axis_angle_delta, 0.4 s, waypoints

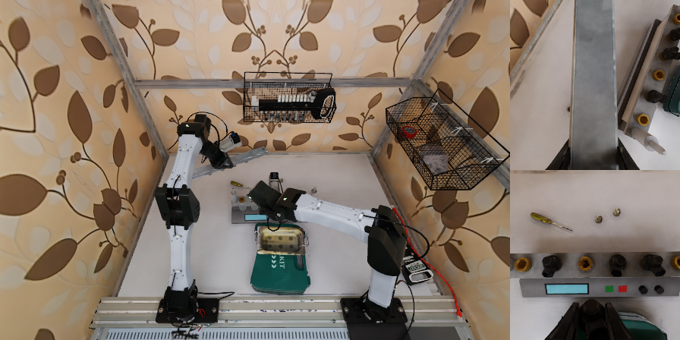R 329 16 167, 67 1 -74, 0 -100 -2, 26. L 482 186 223, 22 -52 -82, -91 -42 3, 38. Camera -144 71 879, 67 1 -75, 0 -100 -1

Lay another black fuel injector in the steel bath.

right position: -5.1 -2.4 -0.7; rotation: -0.02 1.00 -0.06 23.6; gripper: 0.0
left position: 0.0 0.0 0.0; rotation: 0.07 0.03 1.00 0.1; gripper: 0.0
